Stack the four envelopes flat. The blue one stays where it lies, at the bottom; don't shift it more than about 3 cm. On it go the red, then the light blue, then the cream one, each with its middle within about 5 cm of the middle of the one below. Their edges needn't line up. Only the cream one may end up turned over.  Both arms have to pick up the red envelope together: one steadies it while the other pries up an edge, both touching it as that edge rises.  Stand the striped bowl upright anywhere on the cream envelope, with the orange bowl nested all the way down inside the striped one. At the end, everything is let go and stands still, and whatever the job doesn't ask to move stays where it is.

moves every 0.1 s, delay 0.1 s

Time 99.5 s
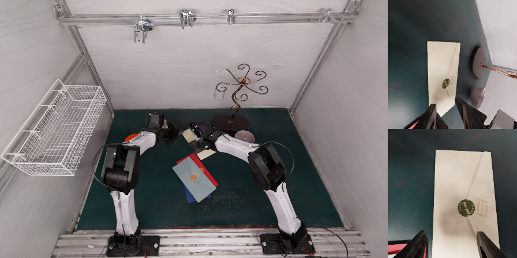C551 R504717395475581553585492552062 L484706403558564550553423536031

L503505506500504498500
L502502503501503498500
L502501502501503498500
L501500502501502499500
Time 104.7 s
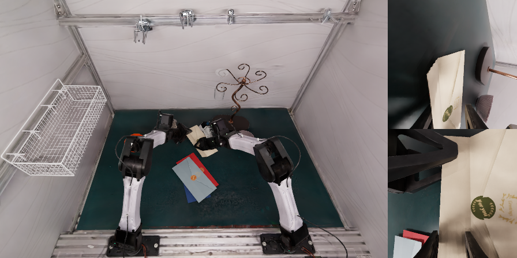C551 R504721394431568525570554546032 L495720414564561547554421529033

R512542489489502494500 L504508498499498500484
R511541489490502493500 L502508496500499500475
R511541489490502493500 L501509495500500499483
R510528495494502495514 L503504495501500498495
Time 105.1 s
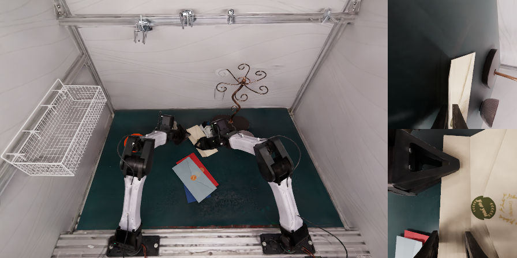C551 R504720394430567525570556545032 L494723414562563547554422532002

R510514502497502496500 L503504495
R511506501497503495505 L503504494499500500500
R511495501497503494500 L502504494
R516480498498503490504 L502500492
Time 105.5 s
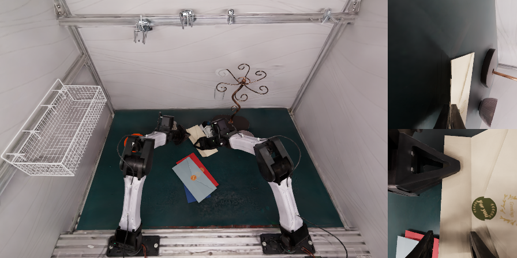C551 R504720394430567525570556544042 L494723414563561547553421531001

R519463496500502488506 L501495490496500501499
R524446493504501486500 L499483488496500501499
R524429493510500486500 L497472486496501501499
R519422495514498489500 L494459486497501501499
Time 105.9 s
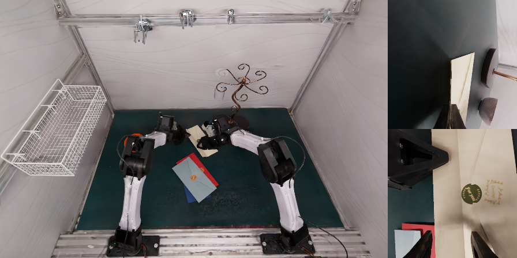C551 R511715392442578524579547540048 L493722413563562546554422532002

R515424495516497491500 L493450487
R508440497514497495500 L492452491500500500499
R504455498511497497500 L491459494502499500499
R499468499508497499500 L494472495
